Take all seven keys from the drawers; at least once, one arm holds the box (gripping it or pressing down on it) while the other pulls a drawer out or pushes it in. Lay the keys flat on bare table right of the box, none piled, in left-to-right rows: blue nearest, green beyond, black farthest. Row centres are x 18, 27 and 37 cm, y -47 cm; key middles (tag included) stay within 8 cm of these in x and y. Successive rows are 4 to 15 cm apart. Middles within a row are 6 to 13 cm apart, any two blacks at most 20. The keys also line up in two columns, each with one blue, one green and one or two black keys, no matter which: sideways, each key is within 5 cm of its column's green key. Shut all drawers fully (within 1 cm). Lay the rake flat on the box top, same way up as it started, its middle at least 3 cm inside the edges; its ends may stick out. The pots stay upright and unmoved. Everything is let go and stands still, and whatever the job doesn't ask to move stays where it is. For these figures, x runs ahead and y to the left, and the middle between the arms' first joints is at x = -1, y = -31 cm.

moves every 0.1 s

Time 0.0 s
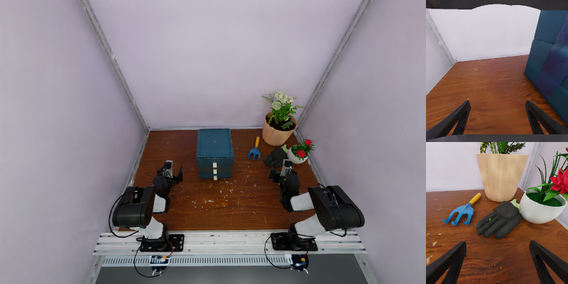C550 R598695369514529595599499486091 L441693372511521597599507487090

R490502500496496501500 L503505495498502513460
R480505500491493502500 L506509489496504526460
R471493504492490504500 L516504480498509542473
R465479509495488505500 L525497473501514553493
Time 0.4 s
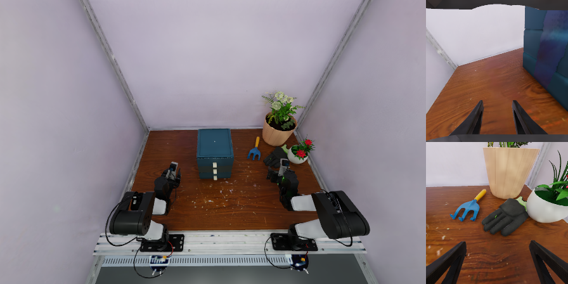C550 R593694370507533594600499493091 L446693369512524596593530480046

R464473510496488506460 L533490469506518559500
R464475508494489506460 L536488467509519562500
R464478505492489506460 L537490466511520562500
R464477504491490506460 L537491466513520562500
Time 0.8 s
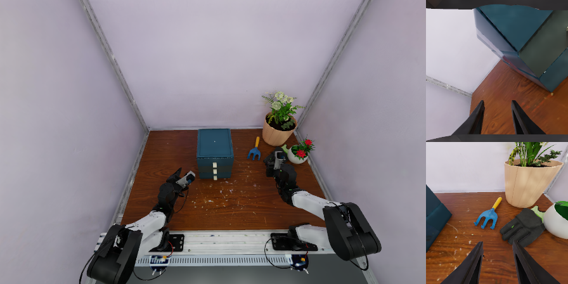C550 R582684374494535594600504505032 L461683358524516596556578473045

R465476503490491507460 L536493468514519558500
R465474502489491508477 L537495469513519555500
R465473500488492509500 L537496476509518551500
R465472498488493509500 L537490483508516547500
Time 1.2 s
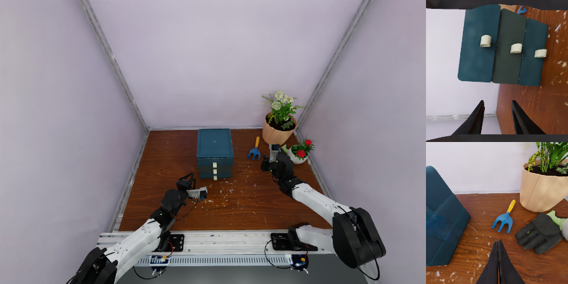C550 R570674376482541589598512514000 L476678347539516591505598480045

R465471496487493509500 L536482492505514542500
R465471495486494509500 L535484496502513540500
R466472495485493507500 L533484502500510535500
R465476494484493504500 L533483504500509531500
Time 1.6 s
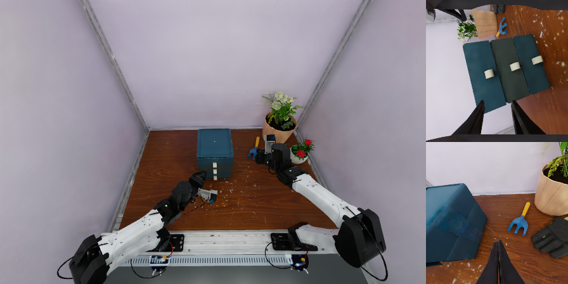C550 R559662377471546584595521521000 L491671346545529585467593486045

R465483493483491499500 L528482505501506522500
R464486492483490496500 L524480505502505515500
R464489491484488491500 L512484503502502508500
R464491490485486487500 L504490502501501504500
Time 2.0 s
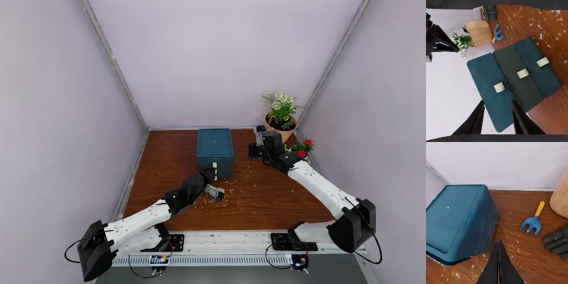C550 R546654378464557573593522529000 L498667347545536582452587488045

R464495489487483483500 L500495500
R465498488488480480500 L500495500
R464503487489478478500 L500493501
R464505487490476477500 L500492501
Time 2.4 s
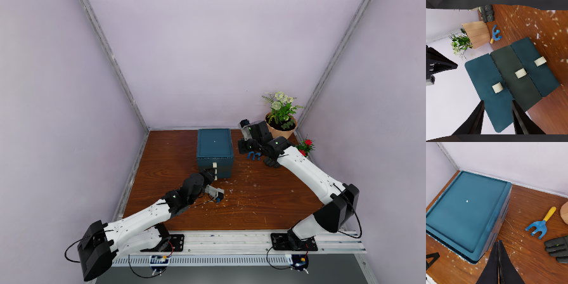C550 R531650378461570560588510546000 L498668347544537582451586488045

R463508488491478480500 L501491501
R463509490491481483500 L501491501
R468509494493486488500 L501491501
R473507497495489492500 L501491502
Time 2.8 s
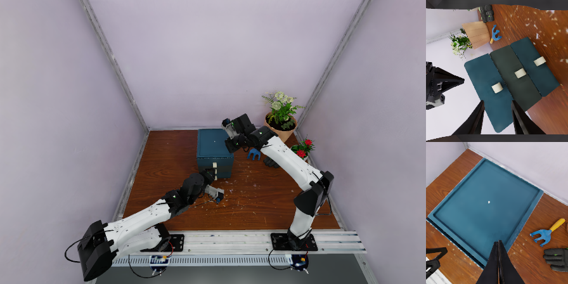C550 R517651378461578549579502561000 L498668347544537582450586488045

R486506496496494495500 L501491501
R495503496497496497500 L501491501
R499501495498498498500 L501491501
R500500497 L501491502
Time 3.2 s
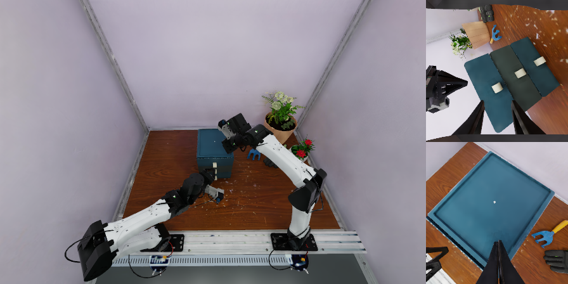C550 R515652378461580545577502563000 L498668347544537582450586488045

R499499498 L501491502
R499498498 L501491501
R499499498 L501491501
R498498498 L501491501
R498498499 L501491502
R498498499 L501491501
R498498499 L501491501
